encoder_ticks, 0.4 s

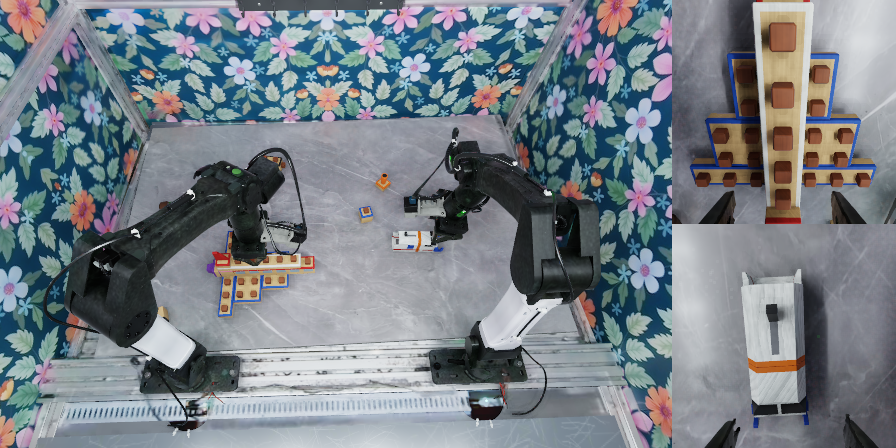R joints 2 97 67 -55 -14 -81, 311 -253 83, 5 23 -97, 99 -10 2, 62. L joints -31 89 71 -72 -1 59, 234 170 132, -1 3 -100, -100 0 1, 53. Camera -148 10 877, 51 -2 -86, -3 -100 1
2070,3147,2813,1422,1893,1127,62,1693,3065,2861,1229,2042,2716,53

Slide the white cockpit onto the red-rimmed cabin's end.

2081,3170,2792,1449,1874,1111,62,1693,3063,2861,1229,2042,2716,53
